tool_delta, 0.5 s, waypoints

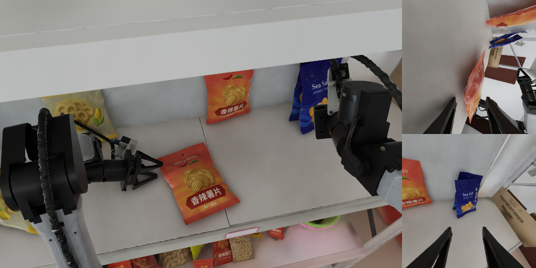R 300 441 449, 23 39 89, 95 -30 -11, 53. L -124 650 417, 88 39 26, 37 -92 14, 50. Camera 682, 0 76 64, 100 0 0

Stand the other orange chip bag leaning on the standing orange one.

R483512437548484484501 L504500534496501501501
